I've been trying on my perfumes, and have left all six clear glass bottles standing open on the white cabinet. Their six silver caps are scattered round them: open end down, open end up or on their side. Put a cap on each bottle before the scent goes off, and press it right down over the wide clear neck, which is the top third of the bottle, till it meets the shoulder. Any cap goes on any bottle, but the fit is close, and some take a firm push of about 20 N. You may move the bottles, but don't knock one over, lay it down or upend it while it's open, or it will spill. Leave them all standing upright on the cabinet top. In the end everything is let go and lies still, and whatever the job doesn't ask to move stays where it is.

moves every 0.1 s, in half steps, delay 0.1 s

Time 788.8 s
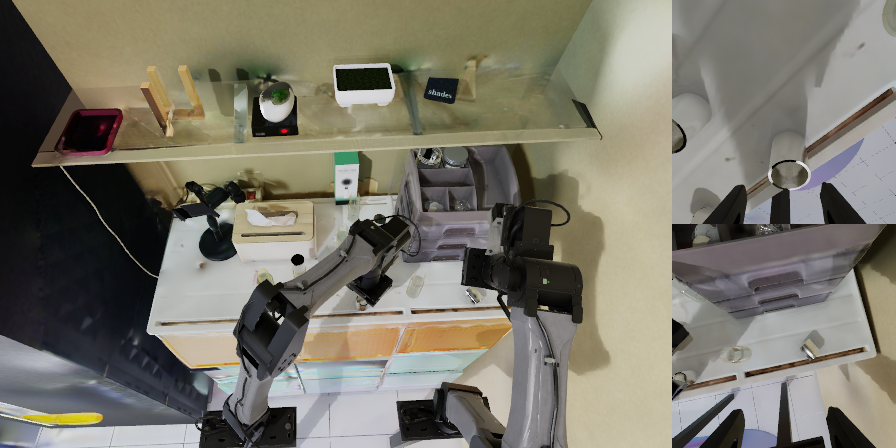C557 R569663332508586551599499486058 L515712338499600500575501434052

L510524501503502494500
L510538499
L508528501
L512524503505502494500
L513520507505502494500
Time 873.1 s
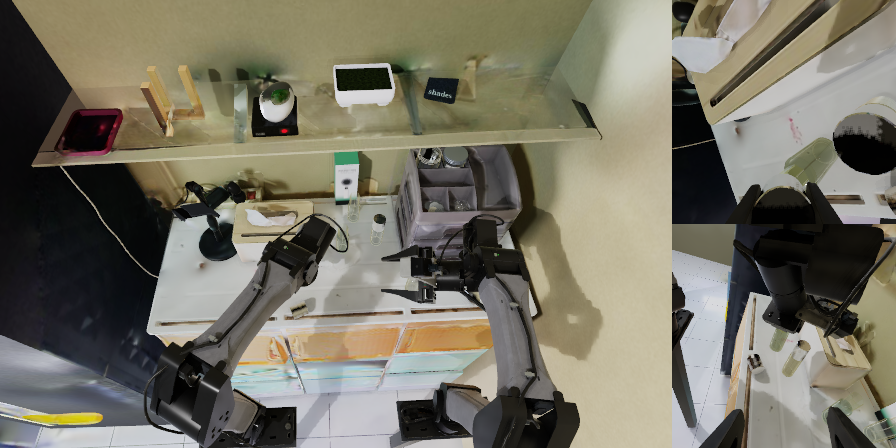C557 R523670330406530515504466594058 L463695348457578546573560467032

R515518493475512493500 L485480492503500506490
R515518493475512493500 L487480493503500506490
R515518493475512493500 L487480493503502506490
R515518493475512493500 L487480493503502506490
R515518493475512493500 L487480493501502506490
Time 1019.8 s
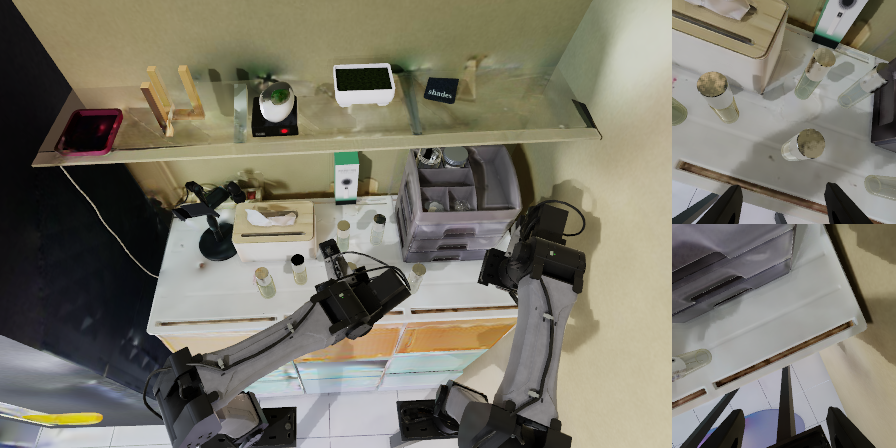C557 R583679334512594533593500464057 L502686336487570570593483533057

hold
hold
hold
hold
hold
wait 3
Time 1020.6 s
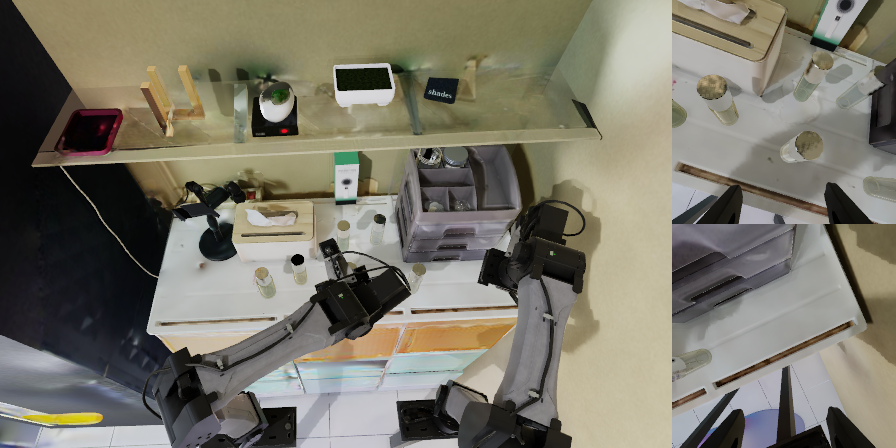C557 R583679334512594533593500464057 L502685336487570571593483533057

hold
hold
hold
hold
hold
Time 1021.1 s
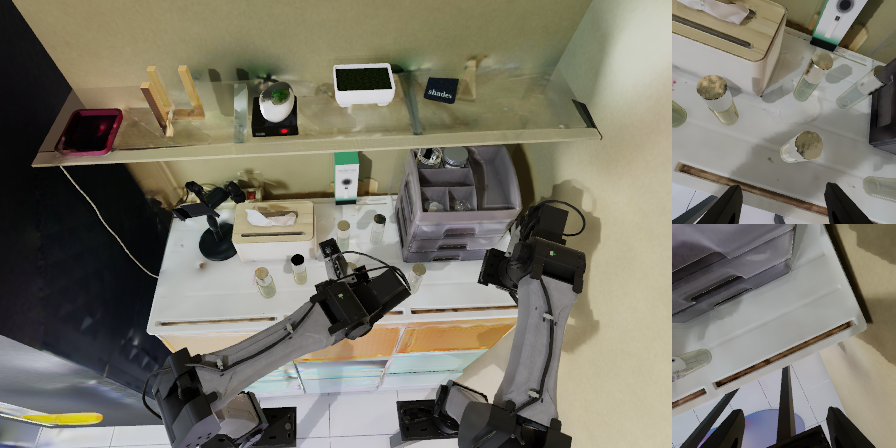C557 R583679334512594533593500464057 L502685336487570571593483533057

done
